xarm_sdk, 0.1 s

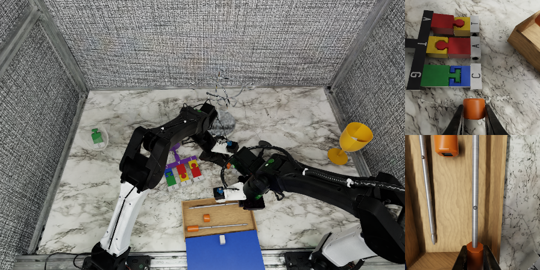R 182 -83 53, -2 23 -97, 100 7 0, 17. L 334 -44 39, -36 -61 -70, -86 51 -1, 23. Camera -92 49 844, 57 -1 -82, -2 -100 0
right.set_servo_cartesian([182.4, -82.7, 53.2, 179.9, -13.5, 94.3])
right.set_gripper_position(157)
left.set_servo_cartesian([334.4, -43.8, 39.2, -179.6, -45.3, -120.9])
left.set_gripper_position(209)

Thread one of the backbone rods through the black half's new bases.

right.set_servo_cartesian([203.8, -134.0, 72.3, 180.1, -12.8, 90.1])
right.set_gripper_position(0)
left.set_servo_cartesian([329.2, -47.3, 25.1, -180.5, -45.2, -119.8])
left.set_gripper_position(0)
